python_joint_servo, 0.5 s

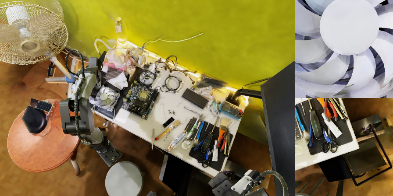R joints -13 76 97 -84 -7 -11, 272 -262 313, 47 2 -88, 0 -100 -2, 93. L joints 49 93 62 -51 -13 -61, 171 479 80, -9 25 -96, 93 37 1, 78. Camera 102 -20 1020, 24 26 -93, 73 -68 0
right.servo_j([-0.221, 1.331, 1.699, -1.461, -0.118, -0.185])
right.gripper.move(0.093)
left.servo_j([0.860, 1.626, 1.087, -0.897, -0.230, -1.070])
left.gripper.move(0.078)

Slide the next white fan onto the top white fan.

left.servo_j([0.884, 1.644, 1.095, -0.888, -0.222, -1.015])
left.gripper.move(0.079)
